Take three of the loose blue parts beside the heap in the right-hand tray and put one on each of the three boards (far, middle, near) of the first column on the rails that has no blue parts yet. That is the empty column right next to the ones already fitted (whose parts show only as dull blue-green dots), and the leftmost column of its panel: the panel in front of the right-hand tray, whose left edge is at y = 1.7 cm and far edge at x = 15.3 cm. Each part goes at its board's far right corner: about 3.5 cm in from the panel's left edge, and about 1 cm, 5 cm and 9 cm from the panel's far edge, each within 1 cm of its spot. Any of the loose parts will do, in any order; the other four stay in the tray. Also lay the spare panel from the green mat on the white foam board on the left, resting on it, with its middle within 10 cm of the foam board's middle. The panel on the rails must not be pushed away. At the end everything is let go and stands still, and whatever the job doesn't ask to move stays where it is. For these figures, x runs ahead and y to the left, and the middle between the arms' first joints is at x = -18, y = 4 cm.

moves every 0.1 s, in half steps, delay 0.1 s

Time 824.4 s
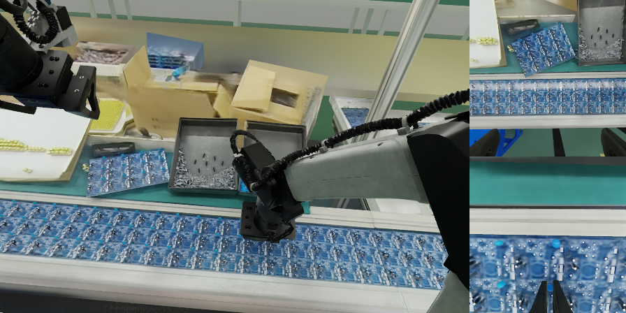C541 R520636336497597526600504496010 L438561339502590544600502491094

R500498500500500500507
hold
hold
hold
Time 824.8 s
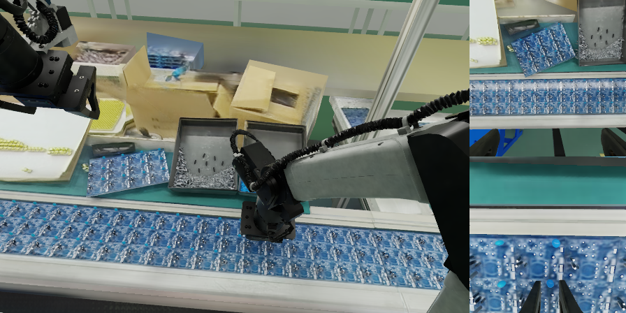C541 R520636336497597526600504496018 L438561339502590544600502491094

R500488500503500503500
R500476500507500504500
R501446510506506506500
R502414520504512507500
R507410548504518507500
R514424567503520509500
R525448570498522507500
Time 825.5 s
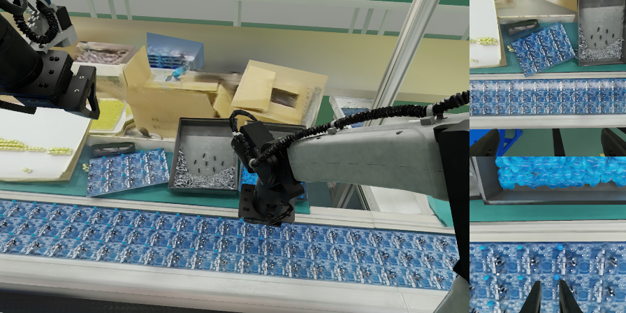C541 R519623344495595531599508491018 L438561339502590544600502491094

R524480543491516503500
R519500543489514503500
R517504550487512504500
R520498570490516507500
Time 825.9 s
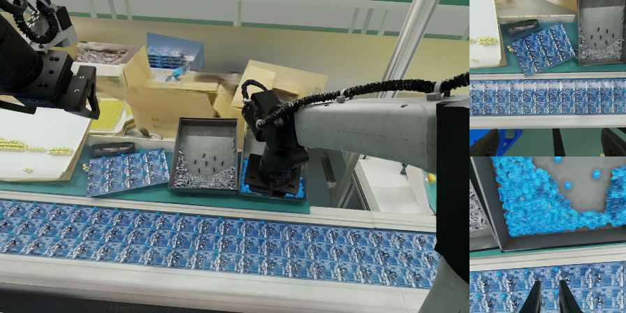C541 R522618356497596530598508481018 L438561339502590544600502491094

R517498558493514507500
R517506556491512505500
R514516553491512505500
R516522560491514505500
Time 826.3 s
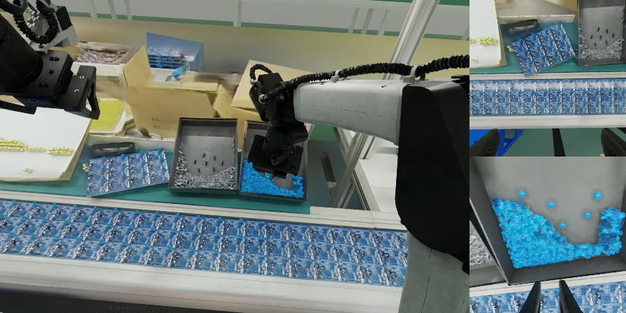C541 R524617366498596529596510475018 L438561339502590544600502491094

R514524547491512505500
R513520537493510504500
R511518531494508506500
R508518528494508506500
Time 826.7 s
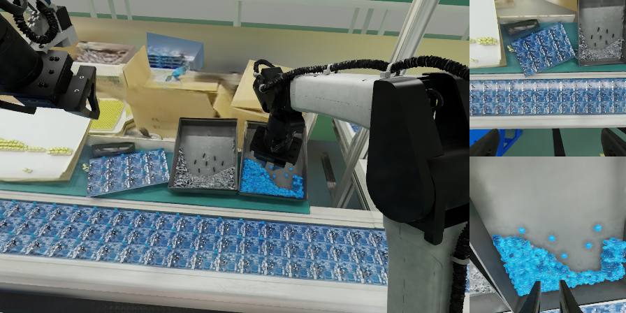C541 R526619375498596529595511470018 L438561339502590544600502491094

R509520524494508506500
R508520520494506506500
R508518514493506504500
R507516516496506504500
